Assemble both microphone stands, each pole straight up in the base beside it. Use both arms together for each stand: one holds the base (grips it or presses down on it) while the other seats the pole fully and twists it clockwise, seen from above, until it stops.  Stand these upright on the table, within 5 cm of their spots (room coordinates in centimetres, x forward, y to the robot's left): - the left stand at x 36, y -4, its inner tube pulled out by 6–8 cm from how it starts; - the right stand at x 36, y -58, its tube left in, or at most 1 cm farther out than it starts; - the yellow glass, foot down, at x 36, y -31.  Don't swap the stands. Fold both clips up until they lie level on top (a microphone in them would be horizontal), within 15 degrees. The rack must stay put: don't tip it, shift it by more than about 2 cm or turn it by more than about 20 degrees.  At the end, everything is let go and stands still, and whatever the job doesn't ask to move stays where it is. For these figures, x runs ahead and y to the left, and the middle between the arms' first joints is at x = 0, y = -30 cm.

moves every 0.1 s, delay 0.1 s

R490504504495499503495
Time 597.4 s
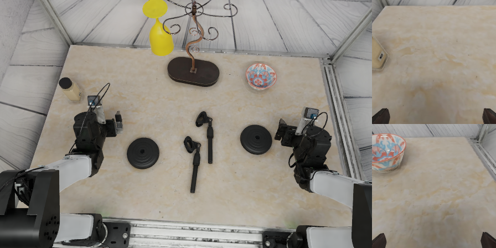C565 R595687340519546587598496481096 L426687349492551585600506506096

R480508507490499506495
R464510511481498511489
R451510513475499514491
R441513503469500515485
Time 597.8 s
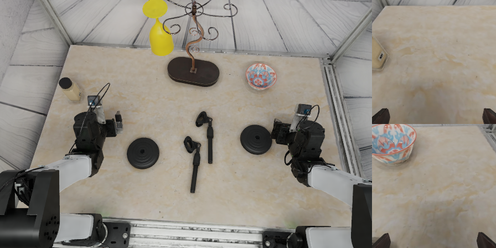C565 R585687344511557581599501486084 L426687349492551585600506506096

R436520489463501514489
R435523472459503512485
R435520464458504509490
R438512456460505506486
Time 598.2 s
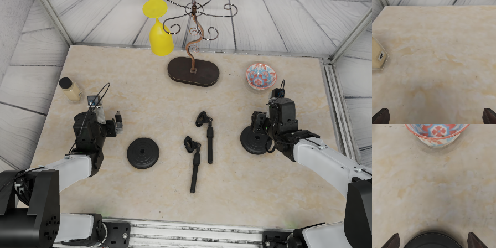C565 R561689344499580560599510489064 L426687349492551585600506506096

R439507452462505504491
R442502447465505502488
R443499446468505500492
R445495443471505498494
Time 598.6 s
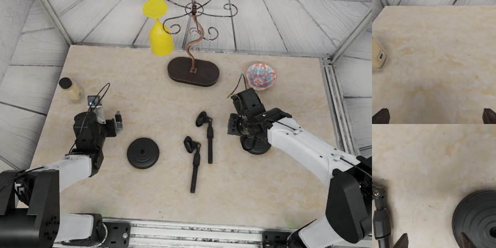C565 R538688333495594533599510488048 L426687349492551585600506506096

R447493443474505497500
R450491441477504497500
R452489441479504496500
R455488440481503495500
